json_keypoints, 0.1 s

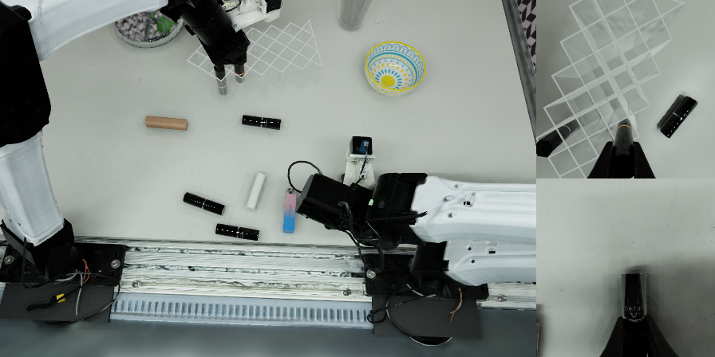R 128 -179 14, 49 -1 -87, -1 -100 0, 19. L 360 26 108, 19 -32 -93, -87 -50 0, 19. Camera -118 -41 699, 38 1 -92, 4 -100 1
{"right": {"points": [68.2, -177.9, 118.8, 127.7, -159.3, 14.4, 127.4, -198.3, 14.6]}, "left": {"points": [337.9, 64.2, 219.2, 343.6, 16.5, 107.5, 377.1, 35.7, 107.7]}}

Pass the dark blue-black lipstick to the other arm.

{"right": {"points": [68.5, -177.9, 123.7, 127.9, -165.5, 19.4, 127.7, -191.8, 19.5]}, "left": {"points": [340.0, 63.8, 203.7, 351.3, 18.0, 92.7, 372.9, 30.9, 92.4]}}
